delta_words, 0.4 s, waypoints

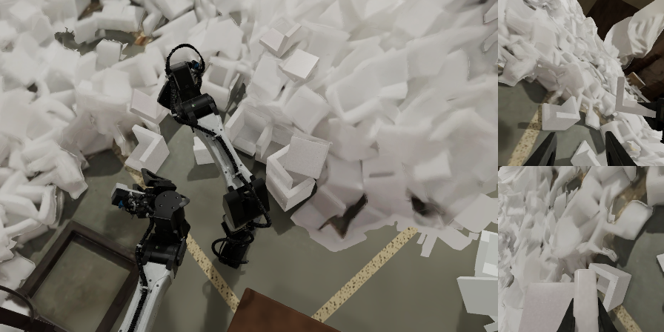R -234 785 650, -51 59 62, 73 68 -5, 15. L -278 791 386, -61 15 78, 54 -64 55, 46. Camera 1133, 0 88 47, 100 0 0

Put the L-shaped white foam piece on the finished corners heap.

R right 83 up 40 away 99 tipaway 26 cw 8 tipright 3 close 15 L left 1 down 14 near 5 tipnear 2 ccw 1 open 1
